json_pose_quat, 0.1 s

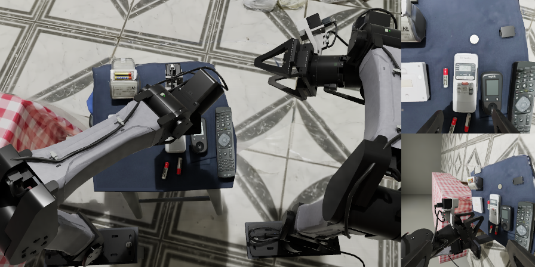R 306 -170 228, 30 86 -42, 3 -45 -89, 89. L 267 24 101, 41 5 -91, 4 -100 -4, 58. Camera -43 -28 814, 36 0 -93, -4 -100 -1
{"right": {"position": [0.306, -0.170, 0.228], "rotation": [0.520, -0.840, 0.066, -0.139], "gripper": 0.089}, "left": {"position": [0.267, 0.024, 0.101], "rotation": [0.025, -0.977, -0.014, -0.212], "gripper": 0.058}}

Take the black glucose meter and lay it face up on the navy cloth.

{"right": {"gripper": 0.090}, "left": {"position": [0.268, 0.086, 0.143], "rotation": [0.016, -0.980, 0.006, -0.197]}}
